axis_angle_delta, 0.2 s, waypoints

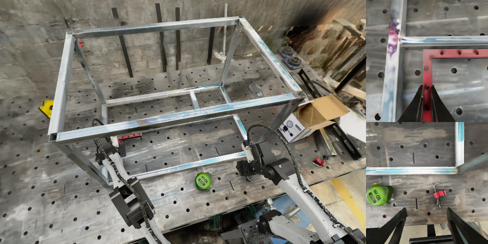R 252 -205 146, 40 -4 -91, -9 -100 0, 73. L 552 355 54, 55 -6 -83, -9 -100 1, 16. Camera 58 188 954, 52 -20 -83, -31 -95 3

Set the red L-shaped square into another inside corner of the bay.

right position: 0.0 0.0 0.0; rotation: 0.03 -0.28 -0.96 0.1; gripper: 7.4
left position: 0.5 0.4 -2.7; rotation: -0.15 0.82 0.55 0.9; gripper: 0.0
